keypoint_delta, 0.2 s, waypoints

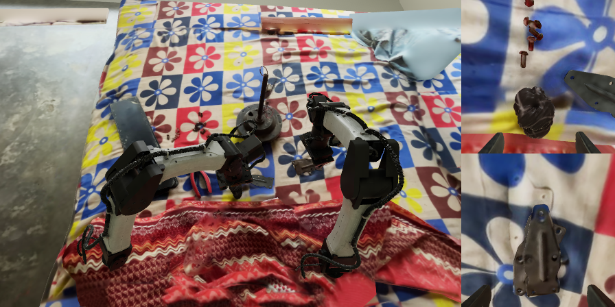R 315 799 498, 13 99 2, 26 -2 -97, 82. L 36 811 401, 12 98 16, 96 -16 22, 61. Camera 864, 2 84 54, 100 -2 0

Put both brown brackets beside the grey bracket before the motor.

R500510501500500503500500494 L455456496508498500499502499
